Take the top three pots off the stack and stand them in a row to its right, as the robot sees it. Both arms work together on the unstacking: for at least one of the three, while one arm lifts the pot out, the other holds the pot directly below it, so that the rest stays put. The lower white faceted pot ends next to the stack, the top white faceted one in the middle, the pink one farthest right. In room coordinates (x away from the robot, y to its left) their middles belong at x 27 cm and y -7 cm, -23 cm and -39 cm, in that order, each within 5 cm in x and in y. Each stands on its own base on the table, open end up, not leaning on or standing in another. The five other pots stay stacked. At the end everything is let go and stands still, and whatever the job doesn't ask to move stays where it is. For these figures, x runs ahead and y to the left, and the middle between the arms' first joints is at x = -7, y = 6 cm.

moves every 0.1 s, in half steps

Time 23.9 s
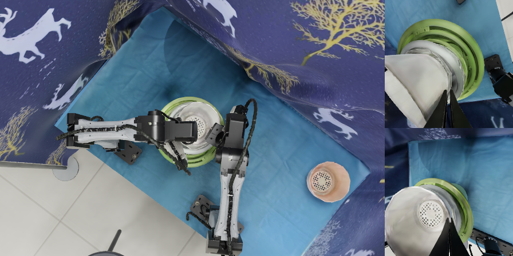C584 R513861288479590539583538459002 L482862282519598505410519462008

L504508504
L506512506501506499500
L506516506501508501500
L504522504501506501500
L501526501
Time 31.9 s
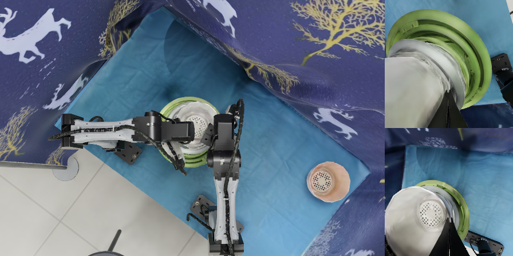C584 R513857288493590542589525462002 L482869283522597506409522465002

R518454505519506479499
R518452505520506478499
R520452506522506479499
R520458506519506482499
R520462506517506486499
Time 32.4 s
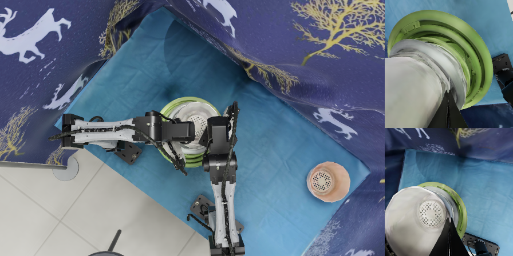C584 R513855288500589546591519462002 L482868283522597506409523465002

R518464507514504489499 L496502499
R518466507514504489499 L496502499
R518466507514504489499 L496502499
R517468509514504489499 L496504499
R517470509514502492499 L494504500
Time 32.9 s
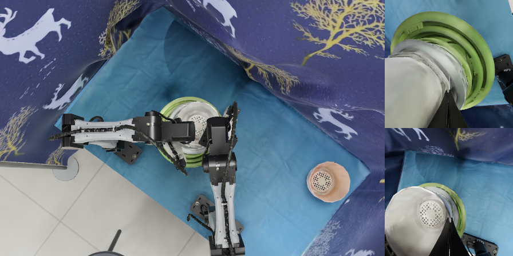C584 R514854288502588547591518462002 L483868283524597506409524465002

R514474509513502493499 L492506500
R508478509511500495499 L487506498497500506499
R506480509510500496499 L486508500498500507499
R504484510509500497499 L484508498497502508499
R504488510507500499499 L484508498497502508499
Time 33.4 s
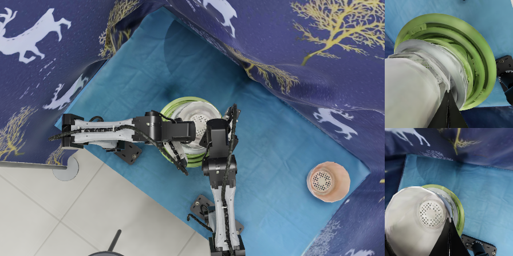C584 R514851288504587549591517462002 L484868283525597506410526465002

R501494510 L483508497497502508499
R501498510 L483508497497502508499
R503498509 L485508496497502508499
R501498507 L485508496497502508499
R501498507 L486508494498502507499
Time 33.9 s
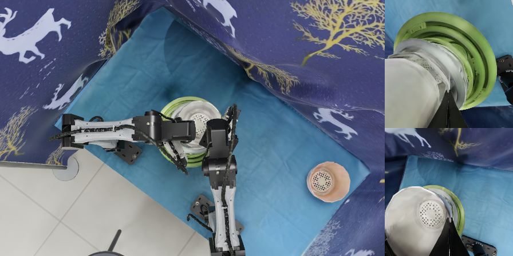C584 R514851288504586550591517463002 L484868284525597506410525465002

R503500506 L486508494498502507499
R499500501 L485508496498502507499
R497498497 L485508496498502507499
R496498496 L486508497498502507499
R483510486494498506499 L511498503
R473518481489496508499 L521496505502496490499
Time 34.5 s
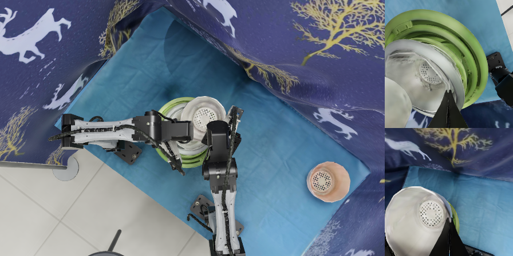C584 R518845291512580559591514461002 L479869282517598503407517466002

R472524477486496505499 L524496505502496490499
R469530477483494508499 L524496505502496490499
R472534477480494511499 L524496505502496490499
R474536476480494514499 L523496506502496490499
R472538474479494515499 L518496505503498492499
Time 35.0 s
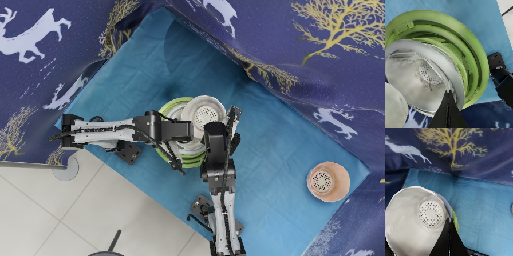C584 R518844291515578560592512462002 L479869282518598503408518466002

R471542475479494515499 L517496503502498493499
R471542475479494515499 L514496503503498494499
R472540474479494515499 L510496504
R475538477479494512499 L506496503
R479534481481494510499 L503496503
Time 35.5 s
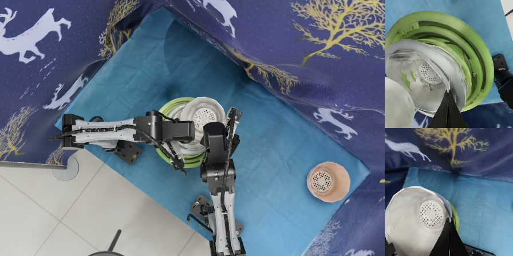C584 R517845290514580558591514460002 L481869282519598504408519465002

R480530486484492507499 L503496503
R482528487486492505499 L503496503
R482526490486490505499 L504496501
R486514494493492504499 L504496501
R487510496494492503499 L504496501
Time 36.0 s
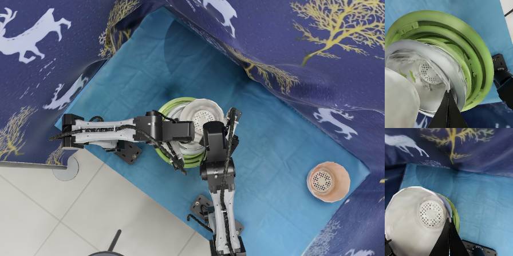C584 R516847289512583555590514459002 L480869282519598504408519464002

R489508494494492503499 L507496502
R489508494494492503499 L507496502
R489508494494492503499 L507496502
R489508494494492503499 L507496502
R489508494494492503499 L507496502
R489508494494492503499 L507496502
R504508501494494506499 L506496500
R518508510493496507499 L506496500
R542500506494502508499 L506496500
R564486502499510504499 L503496500
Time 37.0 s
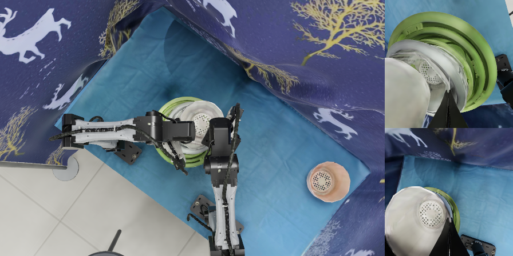C584 R517852288505588548590517460002 L482869283522598505409522465002

R582460487508524500499 L493498498
R591448468510534493499 L489500497
R575448469513532490499 L486500497
R576450463514538489499 L486500497
R581452460514546489499 L487500498
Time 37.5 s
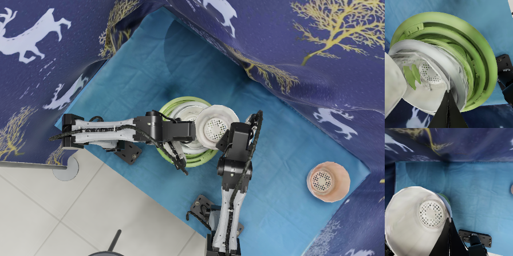C584 R529850282509589544582518446002 L483869283522597505409523465002

R588460459514556489499 L487502498
R590464463513562487499 L490502498
R593474463513566485499 L493502498
R595482463513568485499 L494502497
R600496459512570483499 L496502499
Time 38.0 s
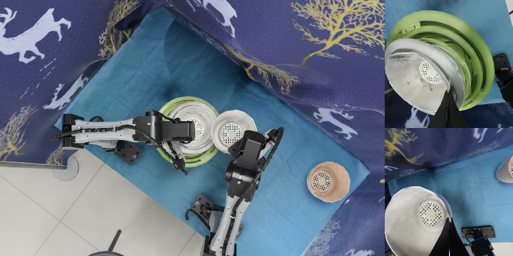C584 R540850274520590539562519424002 L482869283521598505409521465002

R602506459510570485499
R604516463510568482499
R605520471512566480499
R588508482513552479499
R588508484515548478499
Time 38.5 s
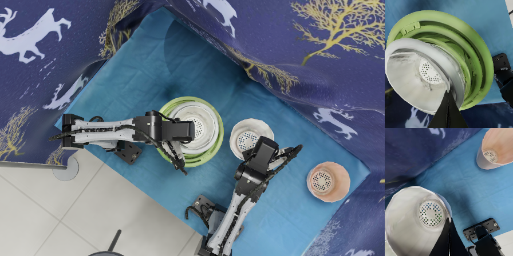C584 R551860267528592526536516408002 L482869283521598505409521465002

R591514484515548475499
R591518482513548476499
R591524482512548475499
R594526485513548473499
R596532482512548472499
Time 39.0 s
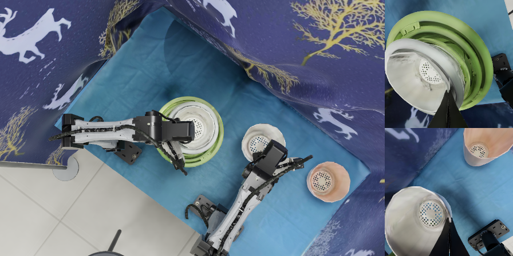C584 R560873262531593519515514402002 L481869283521598505409521465002

R584510489512538472499
R584508491512536472499
R586516491510536470499
R592538483507542473499
R581522486506534475499
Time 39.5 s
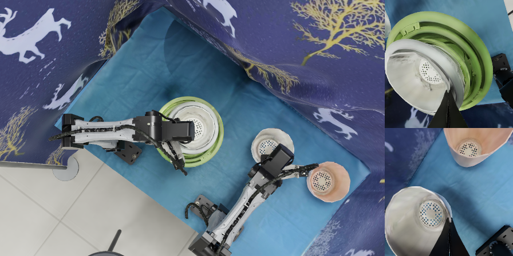C584 R567884259534593514500515401002 L481869283521598505409521465002

R579522490505532473499
R581526491506532472499
R582540487505534473499
R578550486503532475499
R574550490506528472499
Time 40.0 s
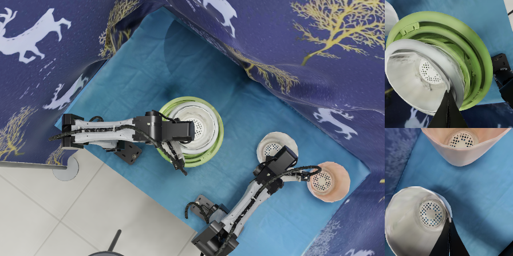C584 R572898257535593509490514402002 L481869283521598505409521465002

R568528495505524470499
R564516497505520470499
R562504501506518469499
R558504497505516470499
R554506492502516473499
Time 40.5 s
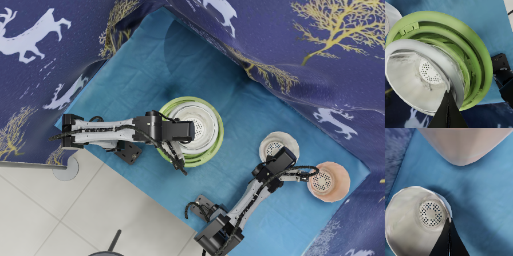C584 R575906259539591512488518402002 L481869283520598505409521465002

R545504487499516479499
R540502481496516482499
R536498477493516484521
R533496474492516486521
R533492474492516486516
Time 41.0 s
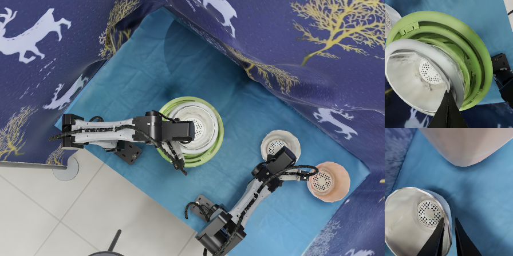C584 R576908259540591513488519403021 L481869283520598505409521465002

R536484477495516483500
R530464479495514483500 L500484500
R523442483496512484500 L500470500500500497499
R514404480496512484529 L503444500500500492499
R512364480499512482529 L504422501502500487499
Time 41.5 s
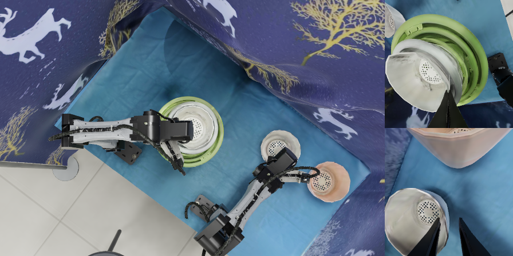C584 R575902257540591511485518403042 L481864283522597505409523465002

R502344470499512482515 L503412500500500480499
R488346459496512484500 L499414501500500477499
R480372453492510489500 L496438501502500482499
R482398453489510491500 L494454500500500486499
R488422456487510493500 L497468500500500489499
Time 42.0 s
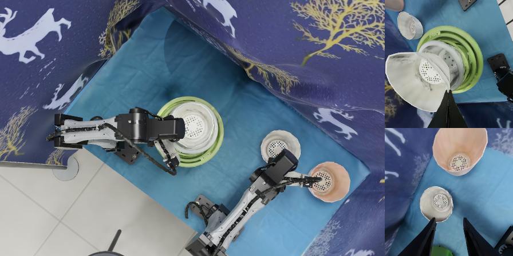C584 R572878255543589513485521403050 L480852283533594505412532465002

R495434460489510491500 L501474501502500490499
R501442466492510489500 L506476500502502490499
R506444472495510486500 L507478502502500490499
R510446476496510484500 L510480502502500490499
R513448479497510483500 L510482502502500490499
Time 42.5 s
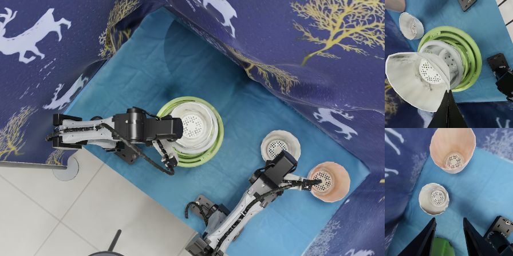C584 R568872252540591510484517403050 L479851283533594505412533465002

R514450480499510482500 L510482502502500490499
R514452480499510482500 L510482502502500490499
R516450482499510482500 L510484502502500493499
R517448483500508480500 L510488502502500493499
R519454485500508480500 L507494502
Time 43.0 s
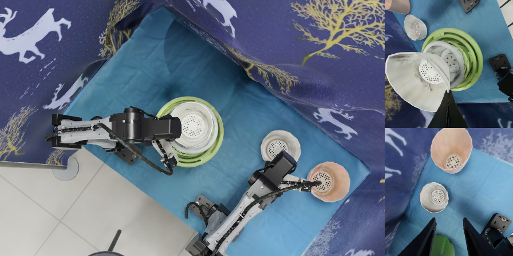C584 R567869251540591509484517403050 L480849283537593505413536465002

R520462486499508482500 L506500503
R520466486499508482500
R521466488500508480500
R523468489500508480500
R523468489500510480500
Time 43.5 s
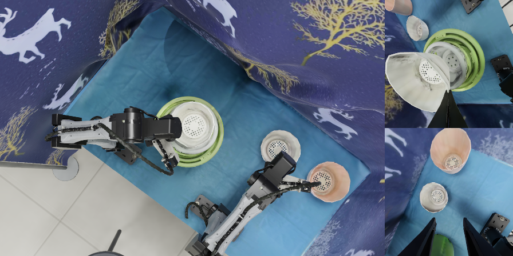C584 R567868251541591509484517403050 L481848283538592505414537465002

R521470490500508483500
R518478493500506486500
R513488496500504492500 L499504501
R509496497
R506498500
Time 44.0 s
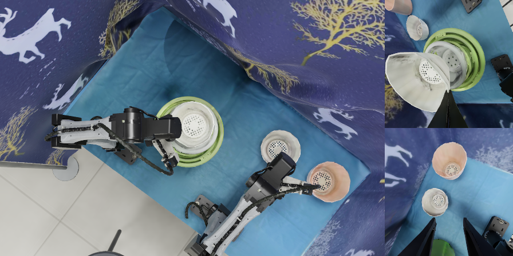C584 R570864250547588507482518403050 L481849283538592506414537466002

hold
hold
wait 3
L513500499497494500499
L525502500496488499499
L554502501493474496499
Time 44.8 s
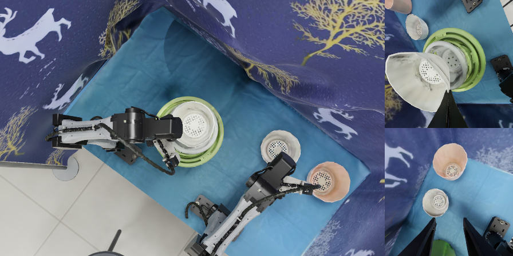C584 R570864250548587508482518403050 L481849283537593506414537464002

L581500500490462493499
L598496500487454490499
L605490499485448484499
L578486500488458484499
L576486501489456483499
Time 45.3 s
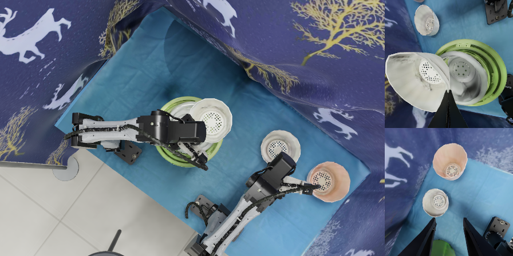C584 R570864250548587508482518403050 L497852283537593509427535442002

L581486500489454483499
L571486501492462486499
L579490501489458486499
L582490501487454487499
L571488501490462487499
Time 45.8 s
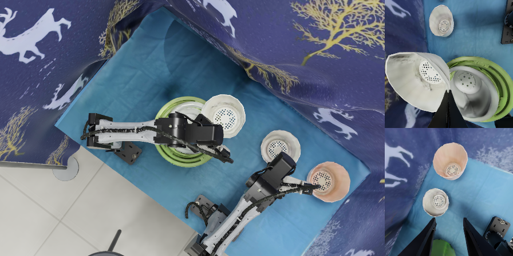C584 R570864250548588508482518403050 L511851283539591513444535424002

L578494500490460487499
L576498501489456489499
L568494501492462489499
L566512502492462494499
L565528501493462498499
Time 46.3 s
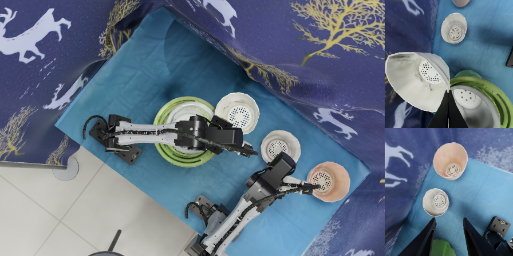C584 R570864250548588508482518403050 L524853283540590517464532412002

L569532503493462498499
L559554501494468506499
L547566502496472510499
L544572502497476511499
L535550502498480507499
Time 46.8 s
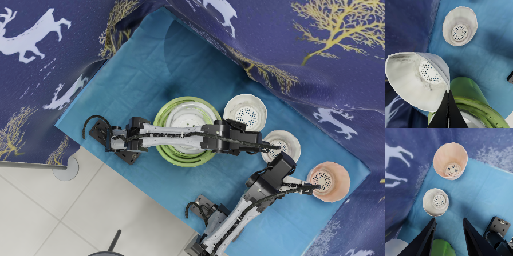C584 R570864250548588508482518403050 L534866283530594519476526406002

L533554502501486507499
L525560503501490510499
L525574503503492514499
L520570503503494514499
L514580503503494517499
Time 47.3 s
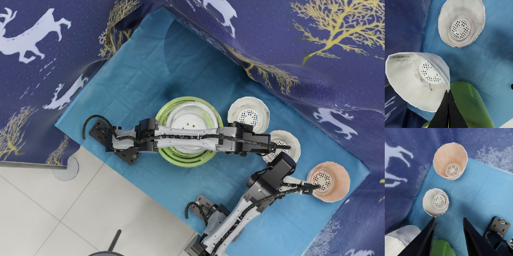C584 R570864250548588508482518403050 L538878283522596519478524405002

L510586504503496517499
L510594504503496517499
L510604504501496516499
L508608503501496513499
L507586502501496507499
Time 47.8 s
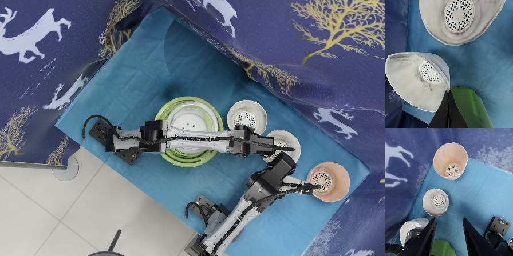C584 R570864250548588508483518403050 L538894283513597520476522406002

L508570500
L510560502
L508554503
L506548503
L506534503
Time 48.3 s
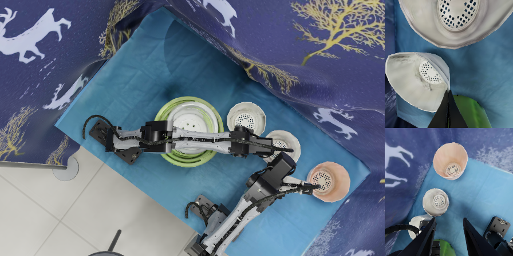C584 R570864250548588508483518403050 L539903283514597520476523405002

L503528503
L499522501501498504521
L496520501501498507521
L493518501501498507515
L491518503501498507500
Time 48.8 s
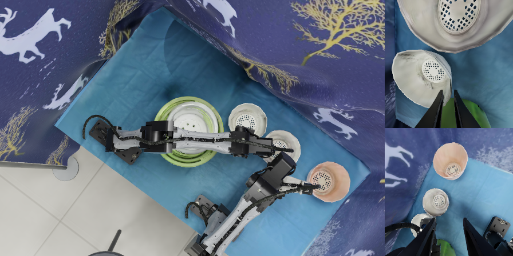C584 R570864250548588508483518403050 L540904283515597520477523405021

L490492501501498507500
L490470498501498507500
L483428497501498504538
L476398498501496504538
L456378498503498503520
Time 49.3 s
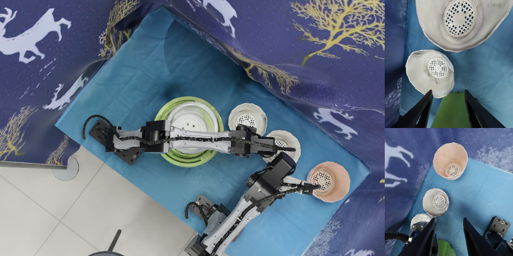C584 R570864250548588508483518403050 L541895283516597520478523405058

L441364499501498501500
L435378499
L442386498
L455424496
L465460495
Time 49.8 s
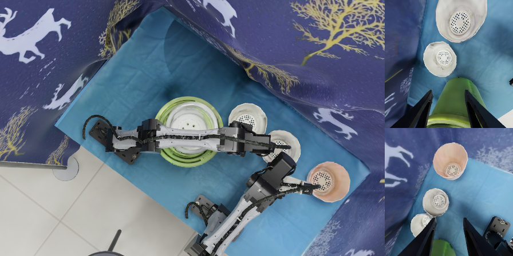C584 R570864250548588508483518403050 L535876283517597520478523405059

L470482498503498506500
L479484498
L483482497
L484482498
L487482498
